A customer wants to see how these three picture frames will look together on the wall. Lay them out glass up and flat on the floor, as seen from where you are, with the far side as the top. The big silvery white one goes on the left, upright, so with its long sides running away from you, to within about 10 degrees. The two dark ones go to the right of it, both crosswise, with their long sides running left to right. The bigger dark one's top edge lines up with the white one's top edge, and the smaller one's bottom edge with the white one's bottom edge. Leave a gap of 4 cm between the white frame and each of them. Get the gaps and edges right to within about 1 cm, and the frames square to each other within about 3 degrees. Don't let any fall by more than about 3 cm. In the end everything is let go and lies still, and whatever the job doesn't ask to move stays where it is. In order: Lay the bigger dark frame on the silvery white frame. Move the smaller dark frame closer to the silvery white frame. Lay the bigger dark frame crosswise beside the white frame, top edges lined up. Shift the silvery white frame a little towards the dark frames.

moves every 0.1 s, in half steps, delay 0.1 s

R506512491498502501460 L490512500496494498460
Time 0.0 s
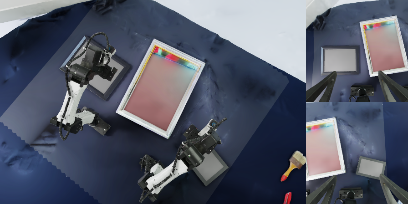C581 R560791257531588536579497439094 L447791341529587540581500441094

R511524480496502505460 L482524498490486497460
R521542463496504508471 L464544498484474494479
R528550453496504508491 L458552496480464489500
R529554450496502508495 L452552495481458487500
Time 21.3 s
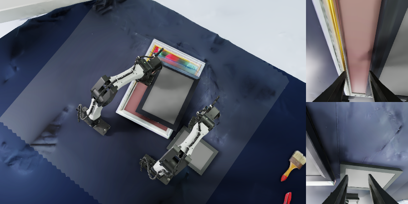C581 R562851269500600496589498455044 L487857338495600498590504456052

R474490587506508501500 L489472523504500488500
R472490588504506502500 L489472525504500488500
R472490588504506502500 L491472526505500487500
R473490583504506502500 L493474525505500487500
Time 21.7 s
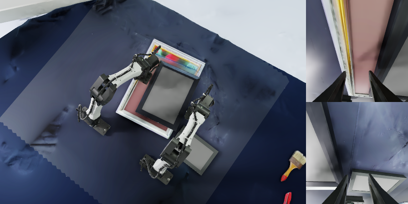C581 R558851283501600497590498457044 L484858341494600497590504456052

R478492559504508502500 L499474520505500487500
R482492547504508502500 L502474520507500485500
R486490542502508503500 L504474519507500485500
R487490544504506502500 L504474519507500485500
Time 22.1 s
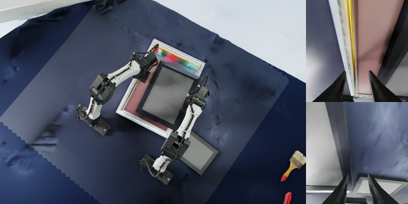C581 R555851293501600497590498457044 L481858342494600497589504455052

R486492542504506502500 L505474521507500485500
R485492535502506503500 L507474520507498485500
R489492530502506503500 L507474517507498485500
R491492529504506502500 L507474517507498485500
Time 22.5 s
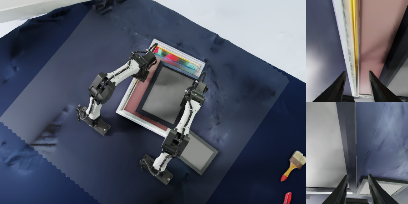C581 R553851298501600497591498458044 L480858344494600497589504455052

R490492527504506502500 L507474517507498485500
R491492529504506502500 L507474517507498485500
R491492529504506502500 L509474516507498485500
R492492520504506502500 L510474515507498485500
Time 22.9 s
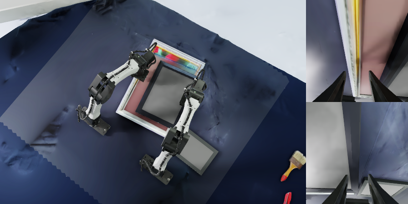C581 R552851300501600497591498458044 L480858344494600497589504455052

R493492515504506502500 L512474514507498485500
R496492512504506502500 L512474514508498487500
R496492512504506502500 L511474512506498488500
R496492512504506502500 L510478507506500491500
